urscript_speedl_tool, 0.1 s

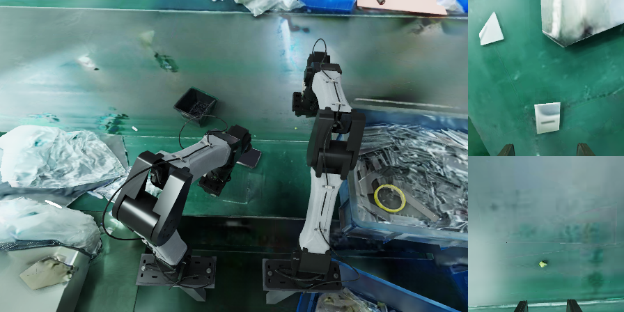R 241 748 632, 1 97 26, 100 2 -10, 29. L -65 776 376, -24 97 10, 41 1 91, 45. Camera 835, 0 85 53, 100 0 0

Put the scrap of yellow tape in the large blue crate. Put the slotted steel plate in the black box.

speedl(in_tool([0.002, 0.001, -0.003, 0.00, 0.00, 0.00]), a=5) # right
rq_move(174) # right
speedl(in_tool([0.000, 0.000, 0.000, 0.00, 0.00, 0.00]), a=5) # left
rq_move(132) # left
